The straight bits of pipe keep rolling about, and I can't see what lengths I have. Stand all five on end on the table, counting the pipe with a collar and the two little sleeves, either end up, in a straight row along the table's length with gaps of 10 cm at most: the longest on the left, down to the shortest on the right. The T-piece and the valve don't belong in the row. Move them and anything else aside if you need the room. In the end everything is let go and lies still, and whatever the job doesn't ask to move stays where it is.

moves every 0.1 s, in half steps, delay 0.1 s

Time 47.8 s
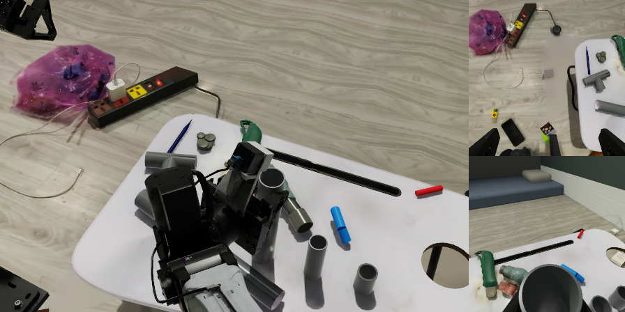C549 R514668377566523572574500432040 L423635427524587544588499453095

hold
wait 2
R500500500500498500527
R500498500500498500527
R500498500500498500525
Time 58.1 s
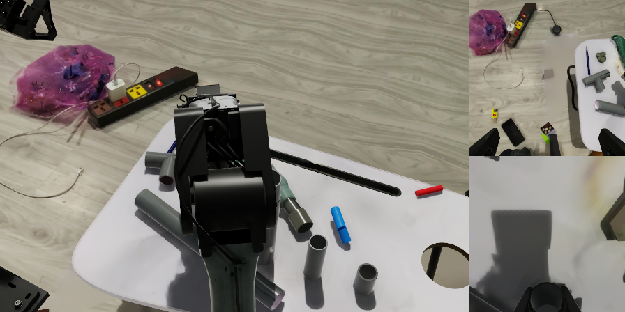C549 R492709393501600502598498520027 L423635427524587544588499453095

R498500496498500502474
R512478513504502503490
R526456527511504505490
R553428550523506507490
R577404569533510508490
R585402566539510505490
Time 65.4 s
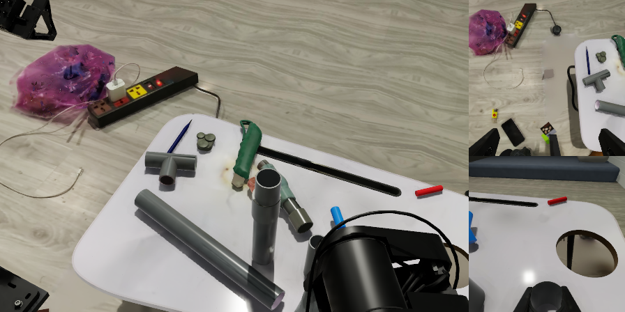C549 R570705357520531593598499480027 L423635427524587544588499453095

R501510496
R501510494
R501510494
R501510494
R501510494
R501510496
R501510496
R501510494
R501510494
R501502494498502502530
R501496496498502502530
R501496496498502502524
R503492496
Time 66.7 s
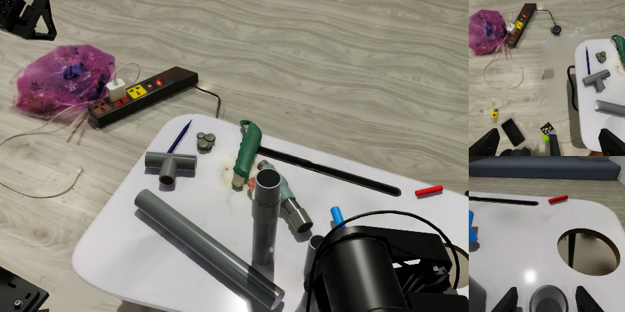C549 R569705357519531593598501480055 L423635427524587544588499453095

R498464496494504499500
R489436495488506500500
R469402494478506501500
R447394493469504508500
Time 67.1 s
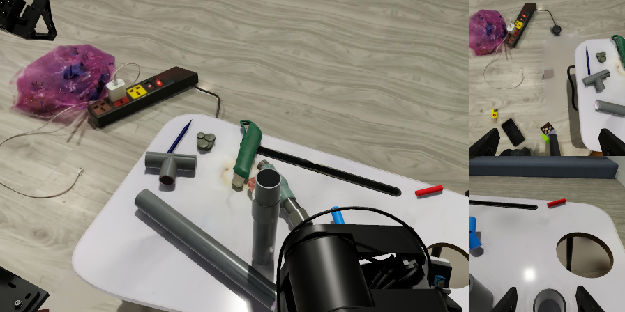C549 R569698356522534592597499478055 L423635427524587544588499453095

R420406490460500517500
R407420485453498524500
R385440482447494531515
R370452478444490533515
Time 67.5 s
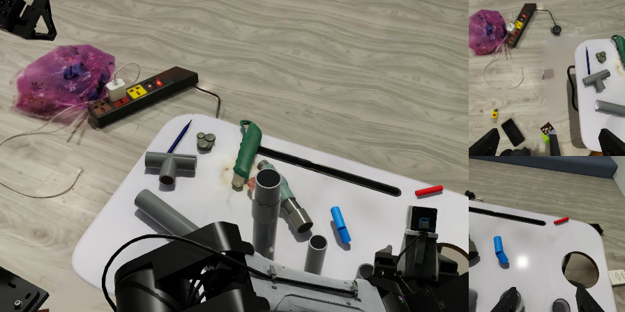C549 R560677357522547586598491480059 L423635427524587544588499453095

R372470476447488529508
R382478472451488524500
R396486473456490520500
R404482476459488513500
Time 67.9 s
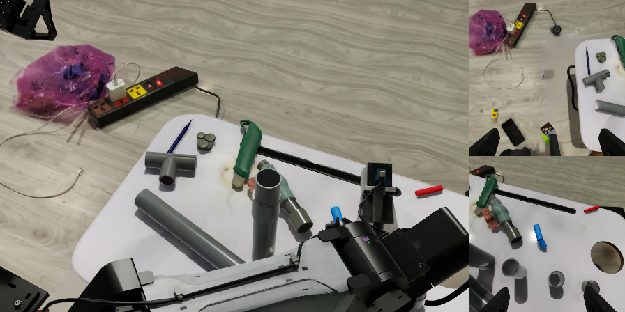C549 R542669357509566574599497491070 L423635427524587544588499453095

R409476481461486507500
R419476482466488504500
R422478486466490502500
R424480485466490500500
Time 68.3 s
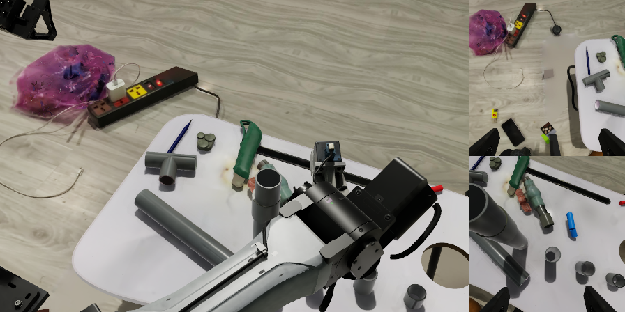C549 R527666357498579561600499505070 L423635427524587544588499453095

R434480488472492499500
R438482492471494498500
R437486496469492496500
R445486499475494495500
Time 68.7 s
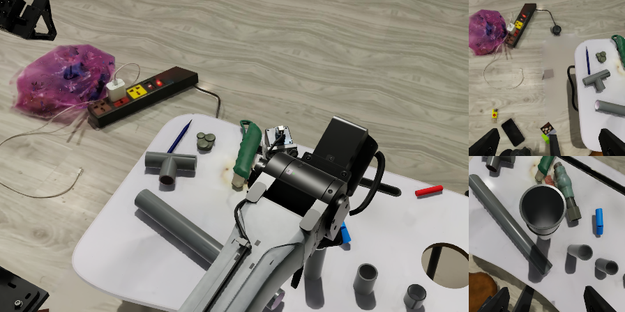C549 R513664357491587548598499519070 L423635427524587544588499453095

R450488504475494493500
R449494508473494491500
R455490510479494493500
R456492516481492490500
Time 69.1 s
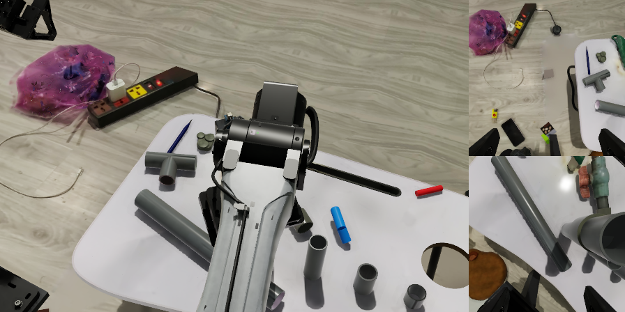C549 R501665359488594532595502532070 L423635427524587544588499453095

R452496520480490488500
R456494522485488490500
R457500528484488488500
R456504532484486486500
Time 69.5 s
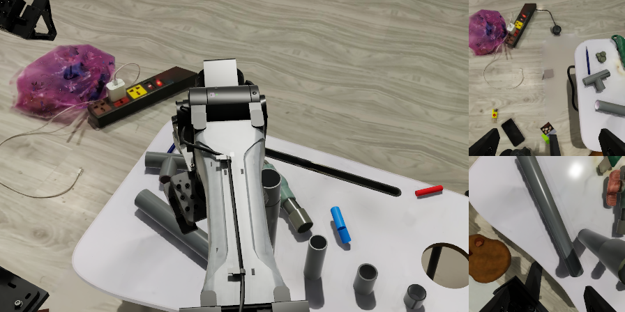C549 R491666362489598519590502543070 L423635427524587544588499453095

R461502529486486488500
R462510537486484488500
R463512541486482486500
R465510541488482487500
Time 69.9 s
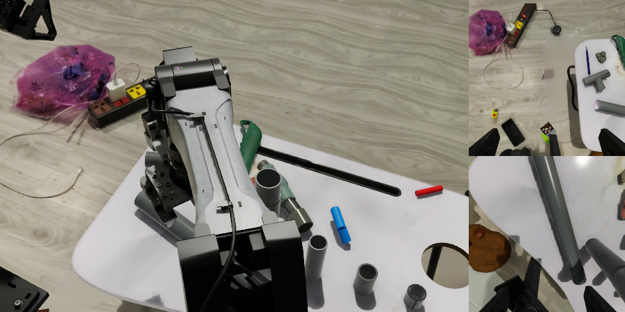C549 R483669368493599508585502552070 L423635427524587544588499453095

R467520544488480487500
R474526548488478485500
R472526554488476485500
R479538555488476485500
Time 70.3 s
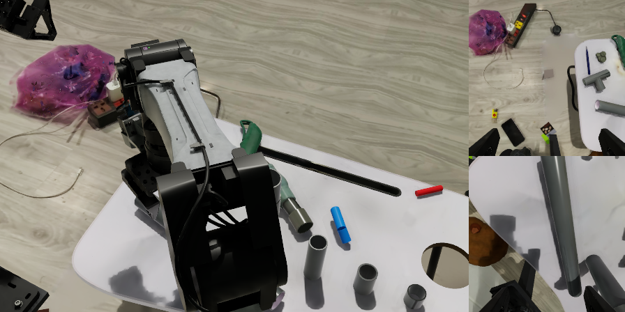C549 R477675375499600498579502561070 L423635427524587544588499453095

R486540552492476485500
R494538549494478487500
R494532545497480488500
R496514533499486492500
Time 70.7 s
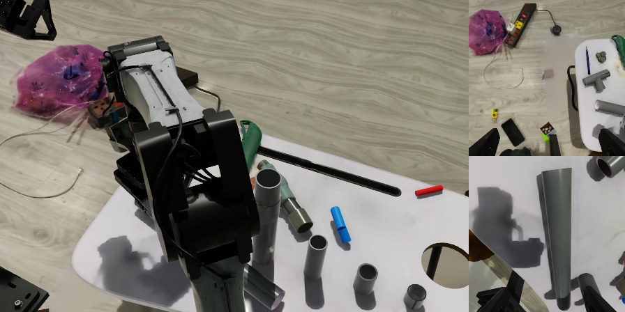C549 R473684383506599491572502569070 L423635427524587544588499453095

R501512526501490494500
R502512520501490496500
R504516520500492496500
R504516520500492496500
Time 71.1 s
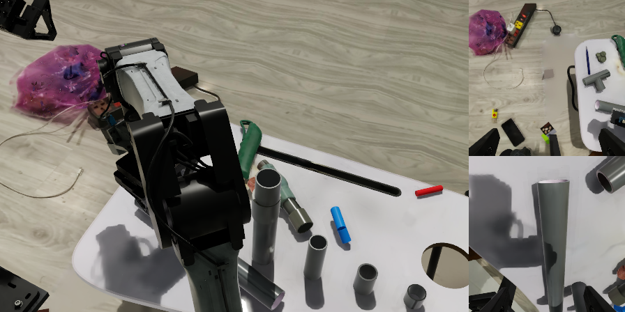C549 R473687386508599490569501572070 L423635427524587544588499453095

R504514518500494496500
R506510517501494496500
R506508517501496496500
R506510517501496496500
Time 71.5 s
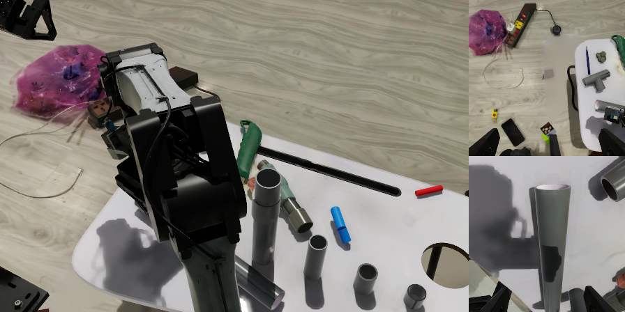C549 R473691387510599489567501574070 L423635427524587544588499453095

R506508515
R506502513
R505498511
R505496509
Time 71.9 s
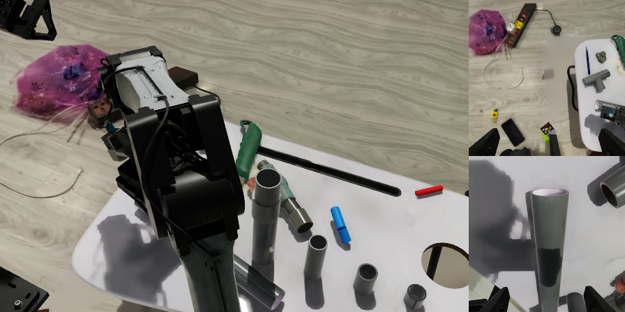C549 R473692388510599490566501575070 L423635427524587544588499453095

R507496507
R507496507
R507496507
R507494507
R507496507
R507494507
R505496505
R505494507
R507496507
R507494507
R505520507495498491500
R505542507490498485500
R505556507486498482500
R503546508490498483500
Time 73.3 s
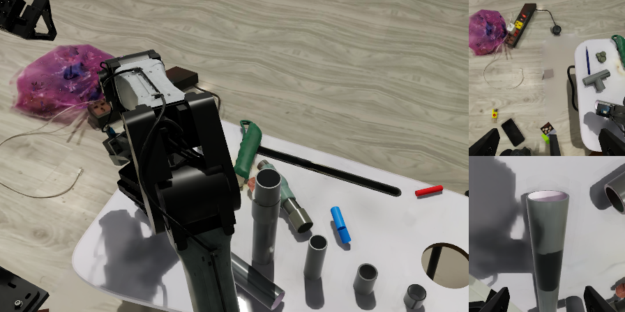C549 R473697389514598486565501576070 L423635427524587544588499453095

R503530510494500487500
R503518512499502490500
R503516512499502490500
R503516508499502490500
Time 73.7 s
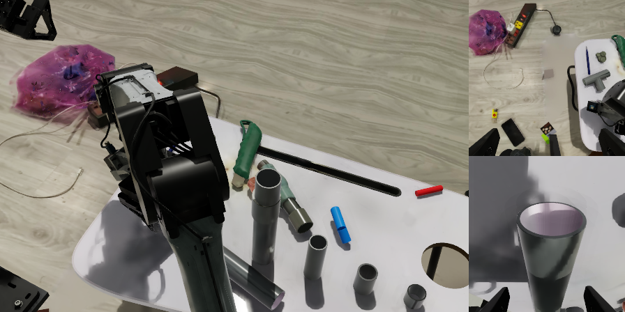C549 R473704389519596481565502576070 L423635427524587544588499453095

R503514506497502490500
R503512506497502492500
R503512508497502492500
R505512505497502492500
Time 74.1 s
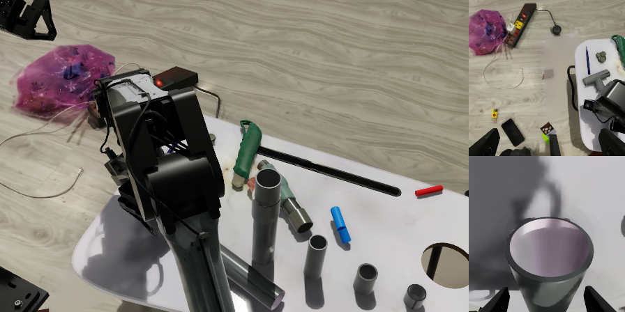C549 R472707389522595480565501576070 L423635427524587544588499453095

R503506506499500492500
R502500504
R502496504
R505496505
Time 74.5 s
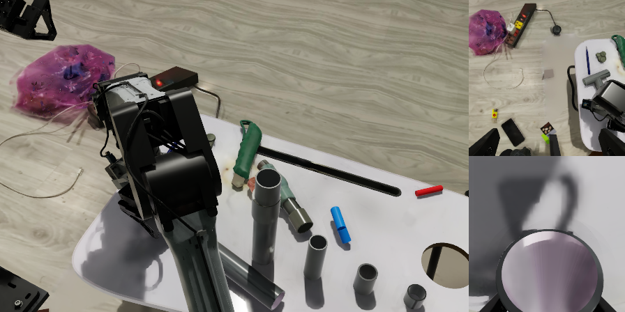C549 R472709389523595479564501576070 L423635427524587544588499453095

R505494505
R504494503
R504494503
R504496503
R504496503
R504494503
R504494503
R504496503
R504494503
R504494503500502496460
R504496503500502496460
R504496503500502496460
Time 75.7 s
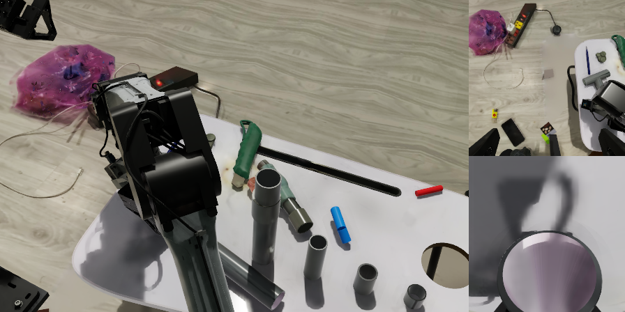C549 R472709390523595479564501577043 L423635427524587544588499453095

R506496503500502496465
R504496503500502496466
R504496503500502496466
R504466501506508503490
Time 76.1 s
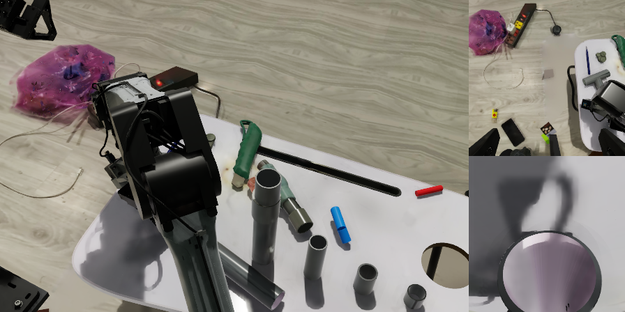C549 R472709390523595479564501576034 L423635427524587544588499453095

R504436500511514511490
R506398501521522520490
R510364499530528527490
R516358498532532530490
R517370492530532531490
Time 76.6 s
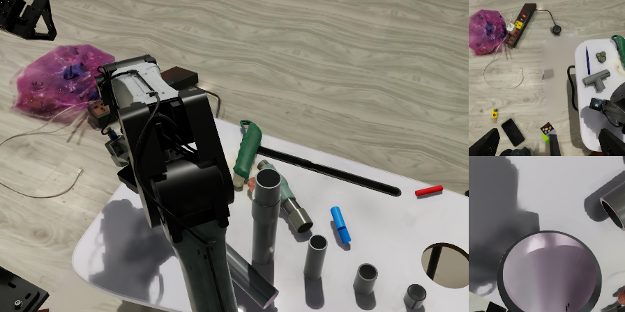C549 R472696392513599490571498571034 L423635427524587544588499453095

R517390488528532529490
R515404488528532529490
R515410494532532528490
R514410500536532528490
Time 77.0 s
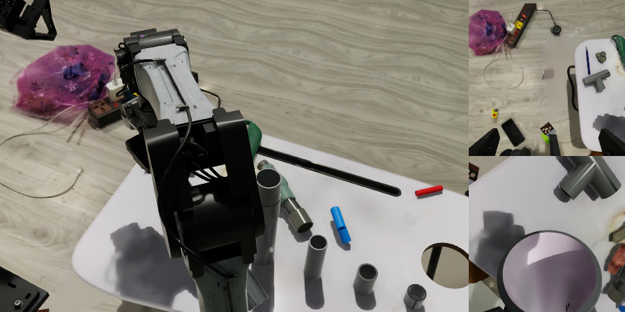C549 R475680391498600505581498559034 L423635427524587544588499453095

R515414504542532527490
R513416506544532527490
R515422508545534525490
R516422514547534524490
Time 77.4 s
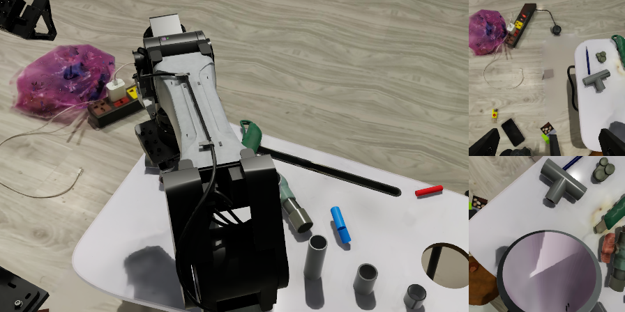C549 R478669389489597524589498546034 L423635427524587544588499453095

R516426518549534524490
R519426520551534522490
R519426520553534520490
R523424521555536517490
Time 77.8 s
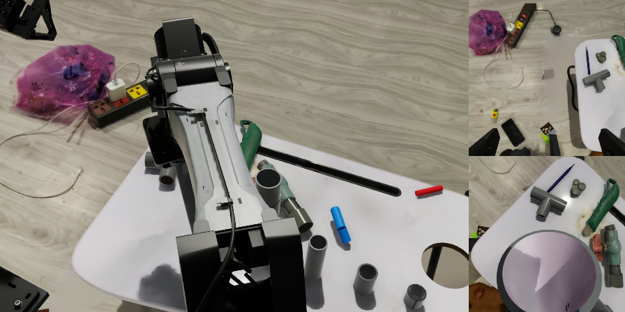C549 R481661388486589544594499533034 L423635427524587544588499453095

R527426523558538515490
R531426522560538513490
R533428522562540510490
R531424522564540508490
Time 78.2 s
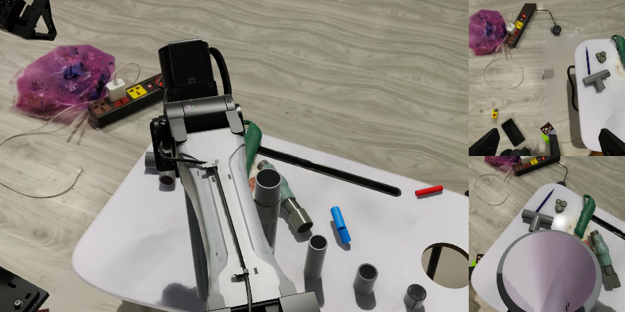C549 R485656387489577563598499518034 L423635427524587544588499453095

R533424520564540508490
R538422517565540506490
R540426515563540504490
R538428513559536505490
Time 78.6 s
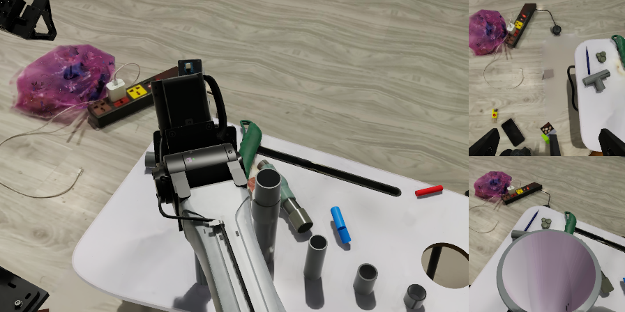C549 R488654386500561579600497503034 L423635427524587544588499453095

R534430514553534503490
R530432514545528504490
R526438511541526505490
R527444505539524505490
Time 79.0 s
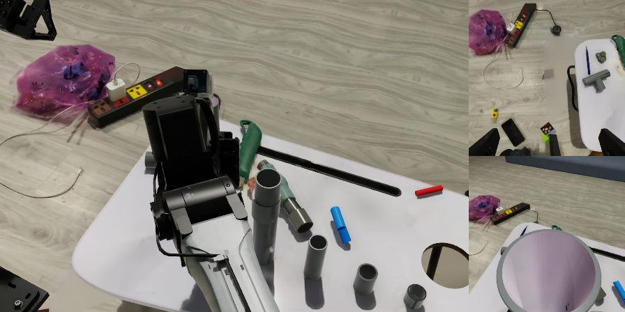C549 R491652386510549587600495491034 L423635427524587544588499453095

R526450499537524505490
R524450501535522506490
R519446504531518506490
R515446508527514507490
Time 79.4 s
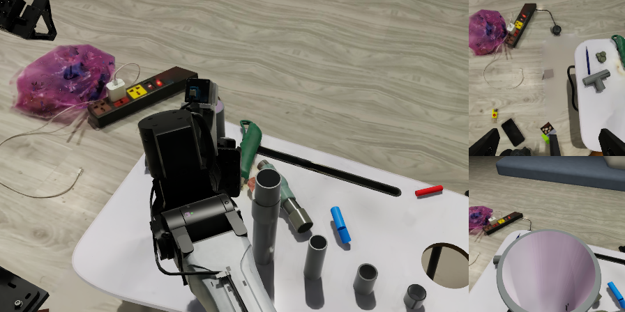C549 R493652385516542589599495484034 L423635427524587544588499453095

R513448506523510507490
R511452507521508507490
R509454505521508507490
R509454505521508507490
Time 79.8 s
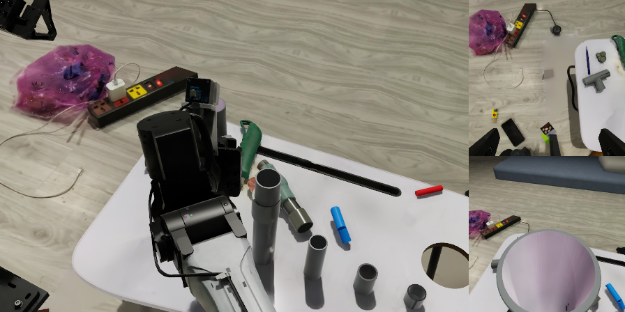C549 R493651385518540590598495483034 L423635427524587544588499453095

R509454505521508507490
R509456505519508508490
R509456505519506508490
R506462503517506508490
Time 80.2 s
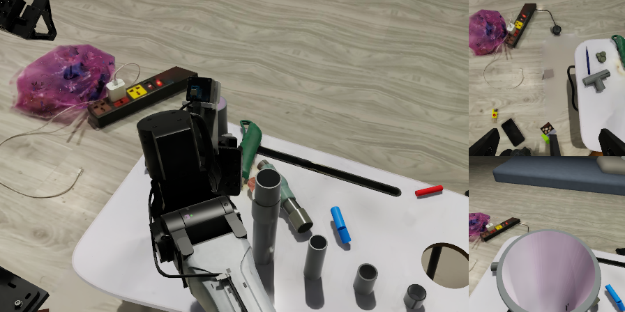C549 R494650385519538591598496482034 L423635427524587544588499453095

R506466503515504506490
R506468503515506506490
R506470503513504506490
R507470505513504506490
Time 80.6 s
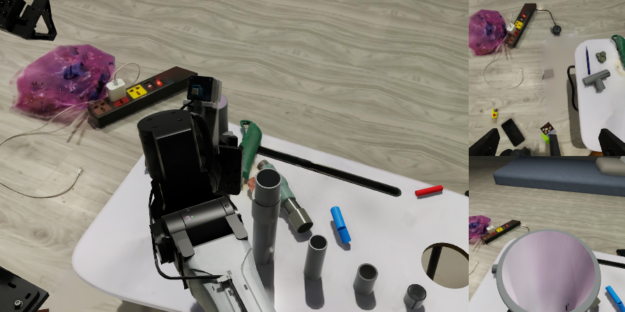C549 R494649385519537591598497481034 L423635427524587544588499453095

R504470503513504504490
R502470504513504504490
R504470503513504504490
R504470503513504504490
R504472503513504504490
R504472503513504504490
R504470503513504506490
R504472503513504504490
R504484503513504504490
R504494503513504504490
R504500503513504504490
R505488505513504506490
R505484505513504506490
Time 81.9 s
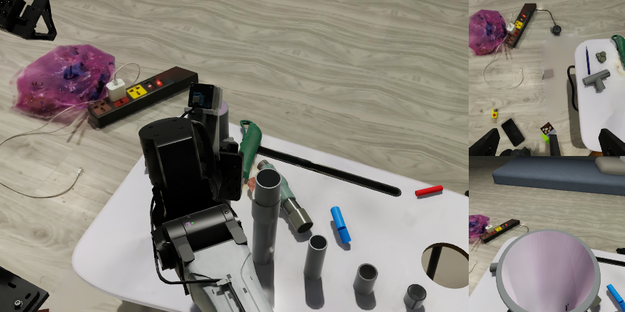C549 R494652385519537591598497481034 L423635427524587544588499453095

R504490503511504505490
R504496503511504505490
R504498503508504503490
R504504503506502503490
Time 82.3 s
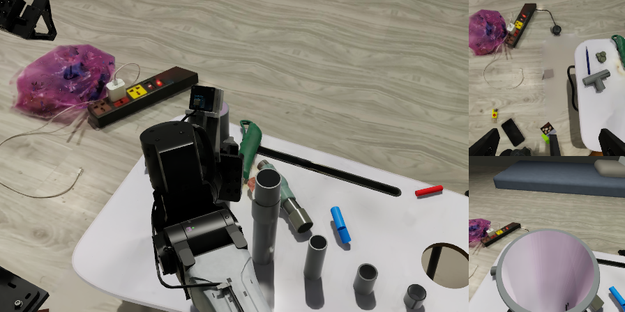C549 R494652385519534592598498480034 L423635427524587544588499453095

R502508502
R502508502
R502508500
R502508500
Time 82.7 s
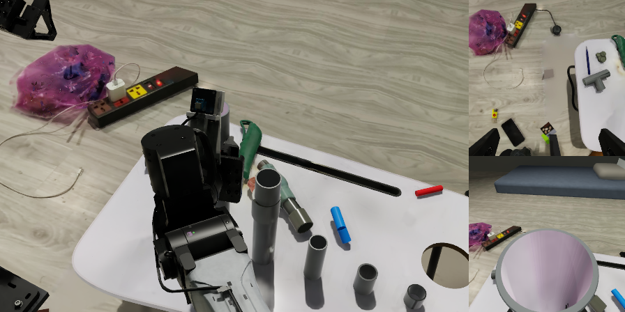C549 R494652386519531593598500480034 L423635427524587544588499453095

R502508500
R502508500
R502508500
R502508500
R502508500
R502508500
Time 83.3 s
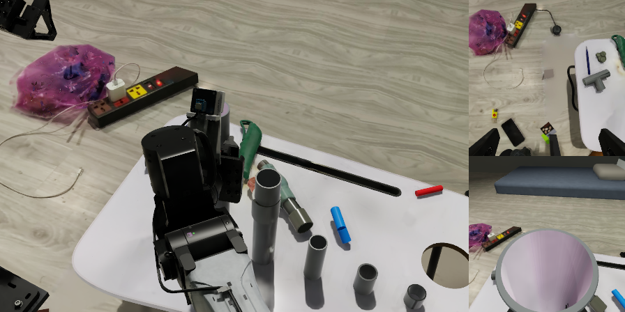C549 R494652386519531593598500480034 L423635427524587544588499453095

R500508500
R500508498
R500508498
R500508498
R500504500496500500529
R500498500496500500529
R500498500496500500525
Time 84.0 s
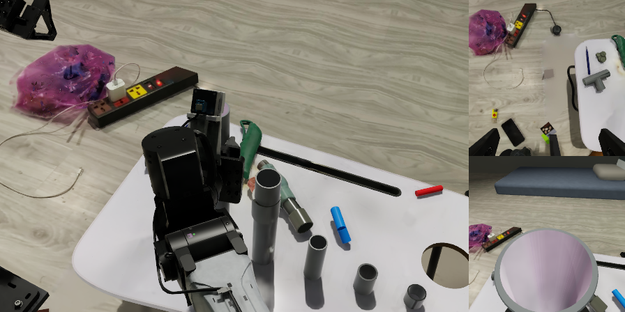C549 R494652385519531593598500479049 L423635427524587544588499453095

R500490500
R496464480500498502500
R491444461498496502500
R491410431497494504500
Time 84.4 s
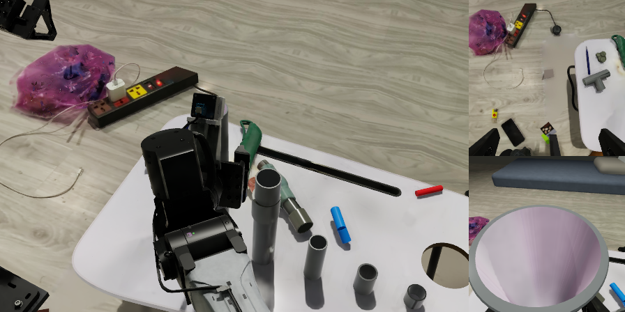C549 R494654384519536591598498480062 L423635427524587544588499453095

R495388410495494505500
R508394390484496504500
R519414379472498501500
R528450400469504498532
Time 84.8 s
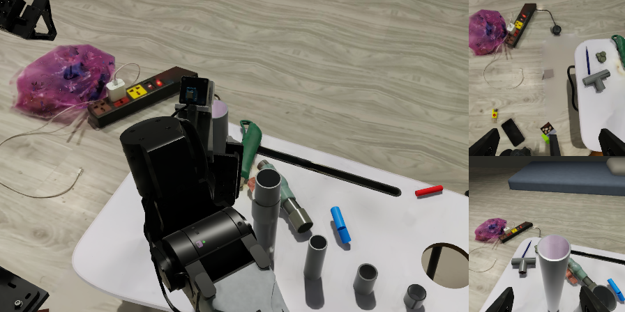C549 R490636371509537593599504489062 L423635427524587544588499453095

R531486426469508494532
R532512452472510489517
R526508465479510491500
R523490471487508496500
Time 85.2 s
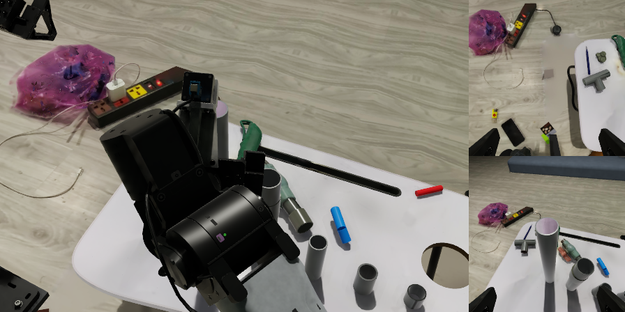C549 R491632360508549587599502490094 L423635427524587544588499453095

R519478473492506499500
R519476475494506501500
R515476478496506500500
R514480484
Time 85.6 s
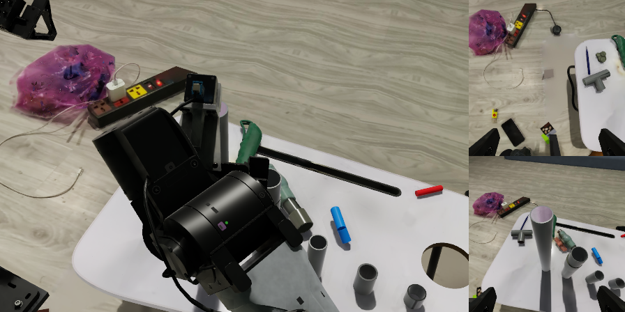C549 R492632357509555583599501489094 L423635427524587544588499453095

R513482490
R515482494504506500500
R512480497504504500500
R510478499506504499500
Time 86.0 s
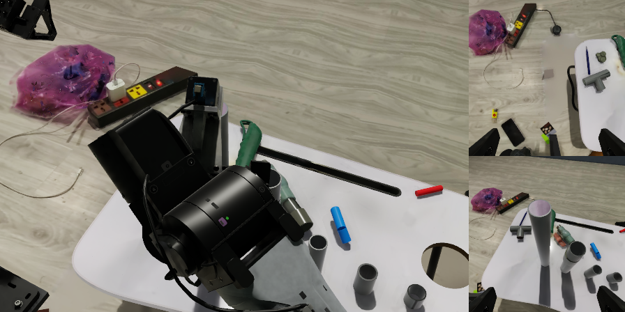C549 R493632355509558581599501488094 L423635427524587544588499453095

R510476499506504499500
R510476501506504499500
R510476501506504499500
R510476501508502499500
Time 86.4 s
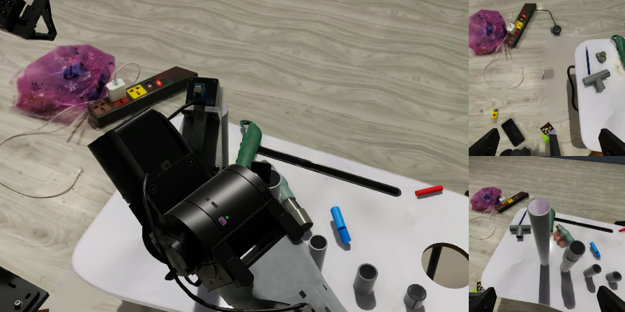C549 R493632355509558581599501488094 L423635427524587544588499453095

R508476501508502499500
R508476501508502499500
R508476501508502501500
R510476501508502499500
R510476501508502499500
R508476501508502501500
R508476501508502501500
R508476501508502501500
R508476501508502501500
R508476501508502501500
R508476501508502501500
R506482501506502499500
R504488500
R502496500
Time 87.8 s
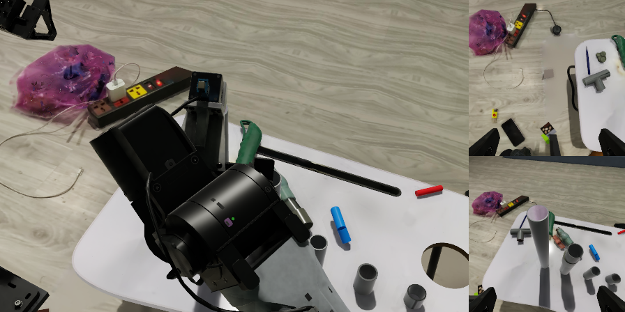C549 R494630355510556582599502487094 L423635427524587544588499453095

hold
hold
hold
hold
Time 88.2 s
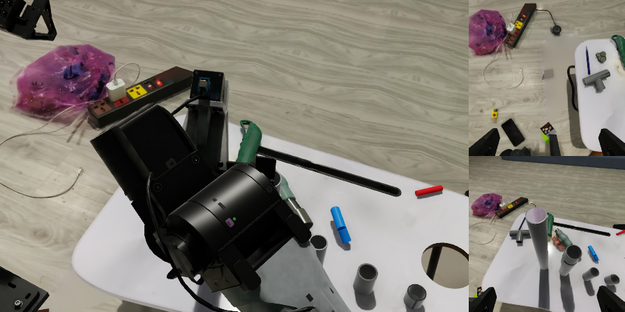C549 R494629355510555583599502487094 L423635427524587544588499453095

done
